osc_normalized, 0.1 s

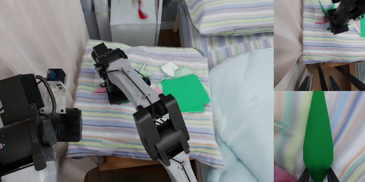R 422 81 13, 1 0 -100, -98 -18 -1, 30. L 264 182 258, 47 -9 -88, -8 -99 6, 30. Camera 71 34 793, 44 -3 -90, -5 -100 0

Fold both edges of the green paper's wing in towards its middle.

[-0.012, 0.006, 0.011, 0.005, 0.006, 0.002, 0.43, 0.002, -0.007, -0.069, -0.024, -0.035, -0.070, 0.51]
